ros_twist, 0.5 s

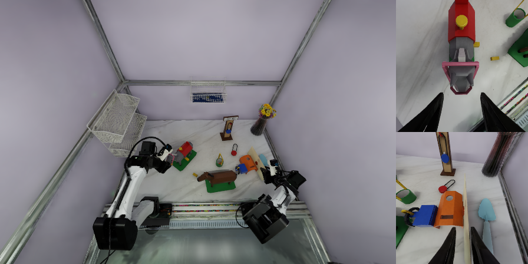R 211 -371 111, 86 18 -49, 22 -98 3, 23. L 230 246 164, 39 -31 -86, -63 -78 0, 64. Camera -125 63 892, 63 -2 -77, -1 -100 1

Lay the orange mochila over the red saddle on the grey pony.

right_twist: {linear: {x: -0.042, y: -0.007, z: 0.027}, angular: {x: 0.00, y: 0.00, z: 0.00}}
right_gripper: {position: 0.024}
left_twist: {linear: {x: 0.000, y: 0.000, z: 0.000}, angular: {x: 0.00, y: 0.00, z: 0.00}}
left_gripper: {position: 0.064}
